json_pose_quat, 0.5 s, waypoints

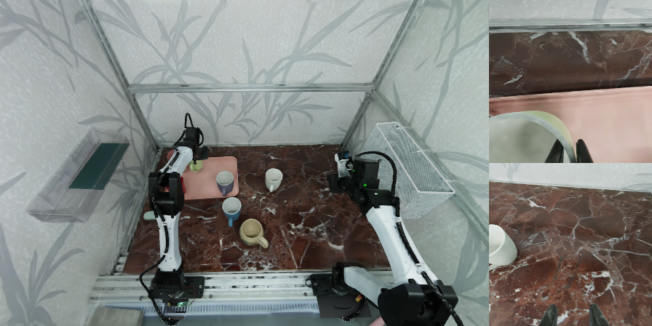R 332 -304 243, 77 7 -64, 10 -100 0, 23. L 589 272 105, 59 -2 -81, -2 -100 1, 10. Camera -128 51 889, 64 -1 -77, -2 -100 0
{"right": {"position": [0.332, -0.304, 0.243], "rotation": [0.020, -0.904, -0.044, -0.424], "gripper": 0.023}, "left": {"position": [0.589, 0.272, 0.105], "rotation": [0.008, 0.951, -0.006, 0.309], "gripper": 0.010}}

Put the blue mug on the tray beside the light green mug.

{"right": {"position": [0.332, -0.304, 0.242], "gripper": 0.024}, "left": {"position": [0.586, 0.271, 0.124], "rotation": [0.004, 0.951, -0.011, 0.308], "gripper": 0.024}}
